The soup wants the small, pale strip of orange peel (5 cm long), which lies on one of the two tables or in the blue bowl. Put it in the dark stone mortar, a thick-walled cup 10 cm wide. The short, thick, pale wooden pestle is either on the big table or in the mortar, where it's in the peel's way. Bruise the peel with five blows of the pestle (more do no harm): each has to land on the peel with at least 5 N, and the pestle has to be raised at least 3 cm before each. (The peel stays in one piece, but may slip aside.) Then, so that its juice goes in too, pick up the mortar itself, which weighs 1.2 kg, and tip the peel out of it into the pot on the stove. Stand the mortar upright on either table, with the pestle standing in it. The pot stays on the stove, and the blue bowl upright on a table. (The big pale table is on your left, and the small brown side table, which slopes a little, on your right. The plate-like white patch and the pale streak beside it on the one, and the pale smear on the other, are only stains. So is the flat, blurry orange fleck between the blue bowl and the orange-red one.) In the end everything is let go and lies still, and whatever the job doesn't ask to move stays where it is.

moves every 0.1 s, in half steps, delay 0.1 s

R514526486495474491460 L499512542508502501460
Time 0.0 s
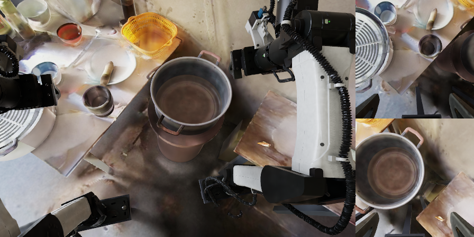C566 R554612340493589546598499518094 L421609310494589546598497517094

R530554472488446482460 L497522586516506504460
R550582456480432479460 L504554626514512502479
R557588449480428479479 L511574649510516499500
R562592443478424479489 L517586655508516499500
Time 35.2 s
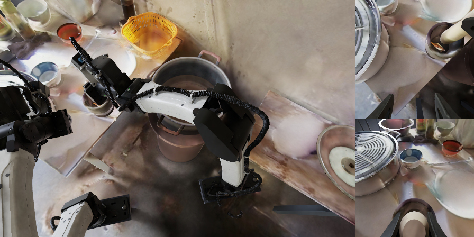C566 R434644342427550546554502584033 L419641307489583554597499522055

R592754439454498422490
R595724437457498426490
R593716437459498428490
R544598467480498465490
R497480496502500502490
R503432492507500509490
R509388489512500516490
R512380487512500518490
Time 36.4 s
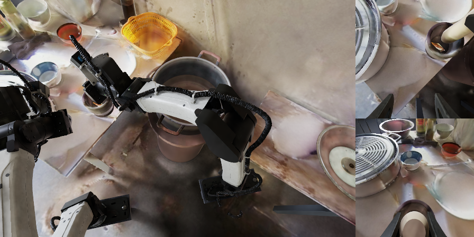C566 R434640342425547547554502584033 L419641307489583554597499522055

R492598499490500481490
R540688471470498448490
R592752439454498422490
R593722437457498426490
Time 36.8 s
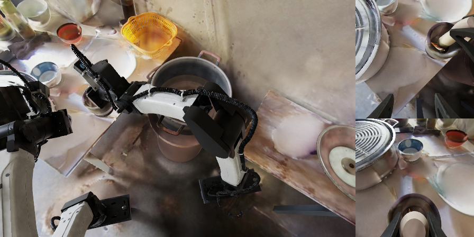C566 R433650343428553545554502584033 L419641307489583554597499522055

R592716439459498428490
R544598467480498465490
R497480496502500500490
R501432492507500509490
R509388489512500516490
R512380487512500518490
R512376487512500518490
R505438493507500507490
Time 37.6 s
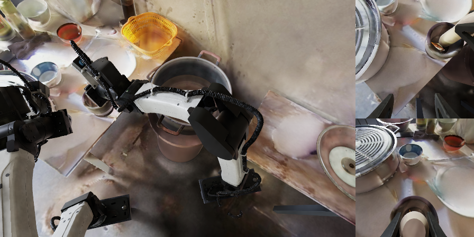C566 R434644342426550546554502584033 L419641307489583554597499522055

R497508496499500496490
R494560499494500487490
R492598499488498480490
R540684471470498450490
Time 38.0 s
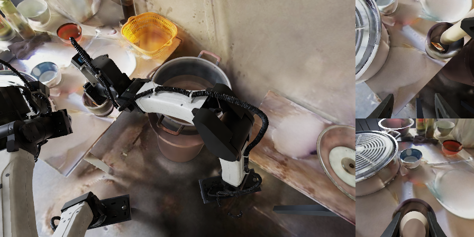C566 R434645342427550546554502584033 L419641307489583554597499522055

R590750439456498422490
R593722437457498426490
R590716439459498428490
R542598469480498465490
R496480498502498500490
R501432494507498509490
R507386489512498516490
R510380487512498518490
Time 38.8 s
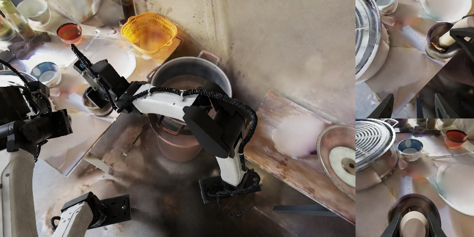C566 R433650343428553545554502584033 L419641307489583554597499522055

R510374487512498518490
R503436492507498509490
R496504498499498496490
R492556499494498487490
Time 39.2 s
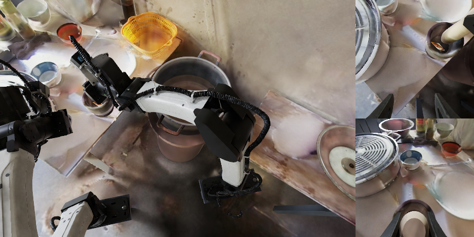C566 R434640342425548547554502584033 L419641307489583554597499522055

R490594499490498481490
R538682469472498450490
R590746439455498424490
R593722437457498426490
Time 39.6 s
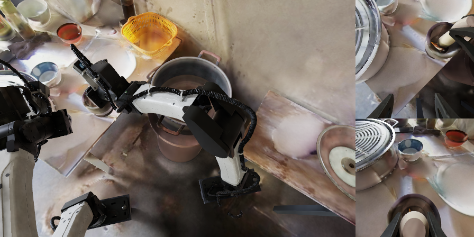C566 R433650343428553545554502584034 L419641307489583554597499522055

R590714439459498428490
R590714439458498430490
R590714439458498430490
R590714439458498430490
R590714439458498430490
R590714439458498430490
R590714439458498430490
R590714439458498430490
R590714439458498430490
R546610468480498465490
R505506495502498502490
R507474493507498507490
R512442487509498511490
R532404484510504515490
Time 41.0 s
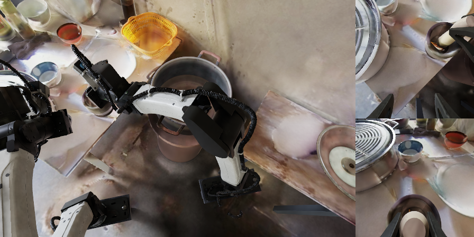C566 R433650343427552546554502584034 L419641307489583554597499522055

R550366484512510520490
R596366474506522513490
R638388465499532506490
R673440455491540493490 L510516519487470488485
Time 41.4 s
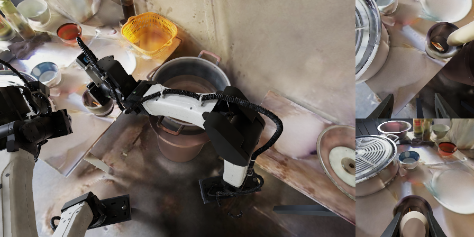C566 R440636340426545550558503582033 L419641307489583554597499522055

R687482453484544484490 L521532541475442475485
R693504454480546479490 L540542570460430469491
R699512455479546477490 L547550577450422467500
R702508453481546477490 L549548577445422471500
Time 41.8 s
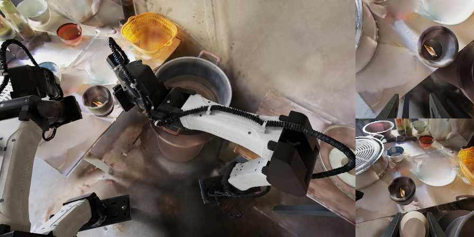C566 R466630333438551560572505569033 L426646319493590542592490537041

R704508451481546477490 L549544577443424475500
R700512447481544477490 L542542570444428479500
R701518445479542475490 L541542562446434481500
R697522442477538475490 L532538550455448486500
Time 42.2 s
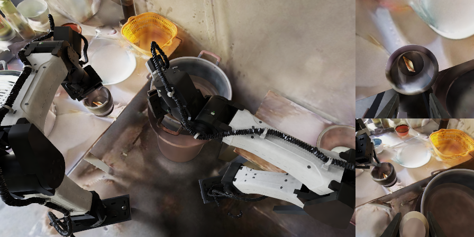C566 R493626327454558567585507553033 L435651341498598521575487565041

R693522440477536473490 L526534546463460487500
R683522437477530475490 L517524508469474492500
R674520433477524475490 L511518477472482496500
R663510440480524481490 L508514453474490499500
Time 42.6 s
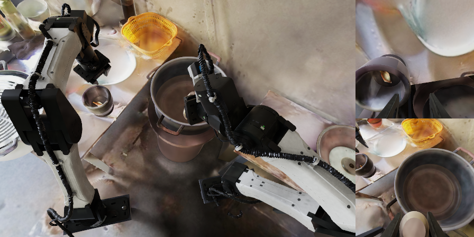C566 R520625321471565570594505534033 L438655355501599514561488578041

R646500442482520486490 L506512454478494499500
R623490451487520490490 L505510462480496499500
R602488459491520493490 L505510464482498502500
R553494462493504493490 L504510468484498502500
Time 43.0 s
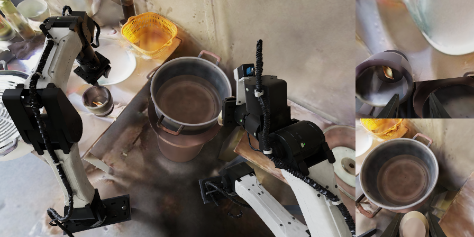C566 R546623318492569572600503508033 L439655353502599510559491580041

R514500470495490495490 L503510476488500502500
R485498472497480496490 L500508484490500501500
R487494476498484498490 L497508490494500501500
R491494477500488498490 L497506496
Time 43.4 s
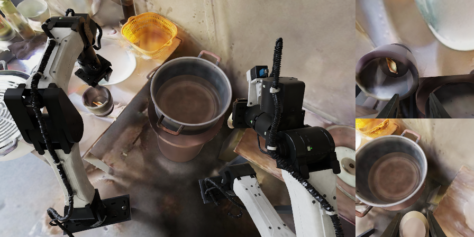C566 R551624317496571570600501504033 L440656350502600504559495581041

R491492479500488498490 L496502499
R492494483500490498490 L496500499
R495496489500494500490 L496500501
R497502494
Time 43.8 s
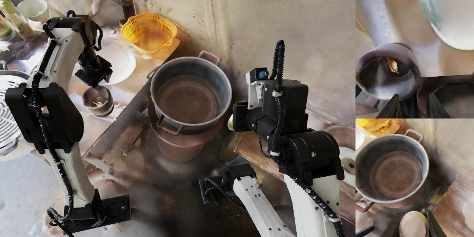C566 R551623315494571570600501508033 L440656350502600503559496581041

hold
hold
hold
hold
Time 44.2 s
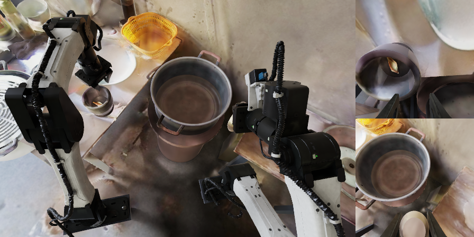C566 R550623314493571570600501509033 L440656349502600503559496581041

hold
L496526501498500500500
L498548502
L498562504
L498548512
L499538522506500501500
L499534522
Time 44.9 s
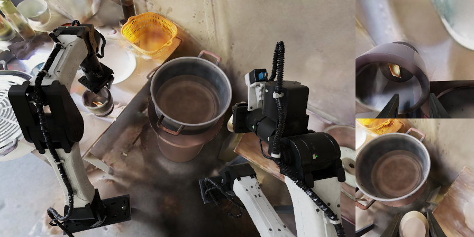C566 R550623314493571570600501509033 L440663347502600499559500581041

L500538518
L498538514502500500500
L498534516
L498530514
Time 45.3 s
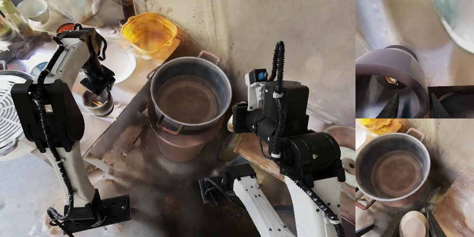C566 R550623314493571570600501509033 L440667348502600499559500581041

L498528512
L498528512
L498526514502500500500
L498520512
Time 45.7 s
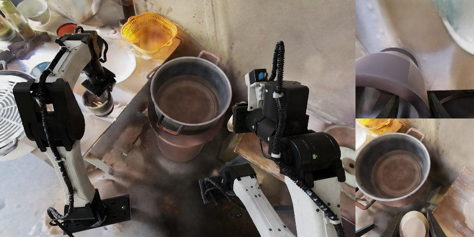C566 R550623314493571570600501509033 L440670349502600499559500581041

L499516510
L498508512
L498506512
L498506512
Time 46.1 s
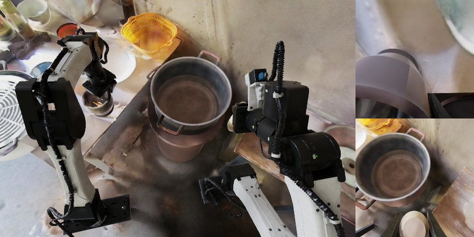C566 R550623314493571570600501509033 L440672348502600498559501581041

L500506512
L501506510
L499506506
L499504504
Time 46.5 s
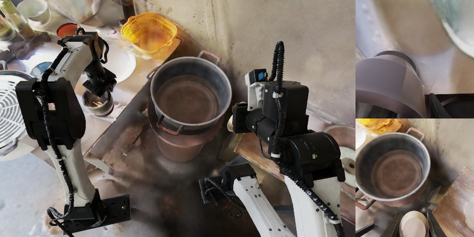C566 R550623314493571570600501509033 L440672350502600499559499581041

hold
hold
hold
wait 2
L500500498500500500460
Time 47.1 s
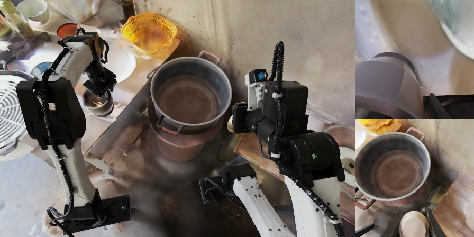C566 R550623314493571570600501509033 L440672350502600500559499581041

L500500498500500500460
L500500498500500500481
L500500498500500500480
L500500498500500500480
L500452498504500501490
L500406498510500499490
L514366500519500496490
L528328500527500491490
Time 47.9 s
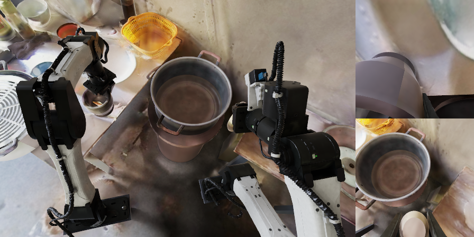C566 R550623314493571570600501509033 L440672350502600500559498581021

L526336499525500491490
L519352492523500495490
L542332489534500486490
L540342485532500488490
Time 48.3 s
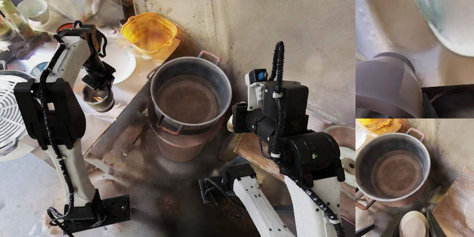C566 R550623314493571570600501509033 L441667352506600503558494581021

L536346486532500490490
L552330486538500483490
L542350485534498486490
L534362484530498488490
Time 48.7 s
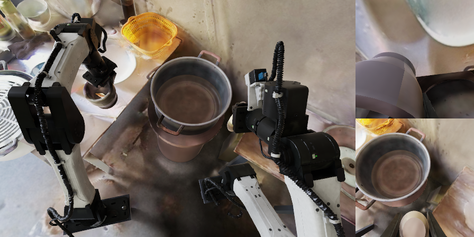C566 R550623314493571570600501509033 L445659353510599510558486580021

L552348486539498481490
L546360488537500482490
L568336490547500476490
L559344499547500478490
